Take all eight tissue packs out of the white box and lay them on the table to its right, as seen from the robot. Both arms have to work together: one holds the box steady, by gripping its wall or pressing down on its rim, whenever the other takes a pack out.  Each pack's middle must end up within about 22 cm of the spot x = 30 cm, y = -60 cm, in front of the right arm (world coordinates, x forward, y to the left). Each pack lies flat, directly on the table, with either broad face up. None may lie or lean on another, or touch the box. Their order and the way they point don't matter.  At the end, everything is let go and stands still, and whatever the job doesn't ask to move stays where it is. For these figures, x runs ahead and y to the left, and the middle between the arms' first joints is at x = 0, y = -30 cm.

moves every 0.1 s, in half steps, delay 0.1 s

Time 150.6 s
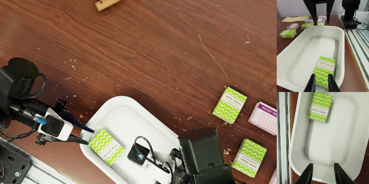C578 R512671243464592514546505589034 L474676258587530461458506409020

R407478560520500516495 L490528503499492514500
R401480566521500518492 L490528503499492514500
R402478570522502520493 L492528502499492514500
R401478573523502521500 L492528502499494514500
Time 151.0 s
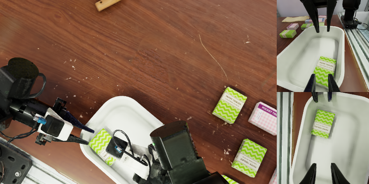C578 R500672247460590515544504590023 L474676258587530461458506409020

R423472563522502520500 L490528503499492514500
R425486559523500521494 L490528503499492514500
R423500556523498521494 L492528502499492514500
R417512552523496521500 L492530502499494514500
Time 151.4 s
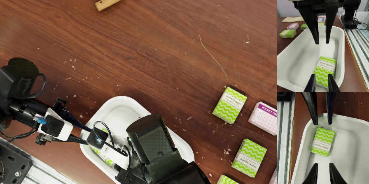C578 R490674252455587519544503590017 L474676258587530461458506409020

R436506542519496517500 L490528503499492514500
R461492533517498514500 L490528503499492514500
R475478530516500512500 L490528503499492514500
R481478524515500510500 L492528502499492514500
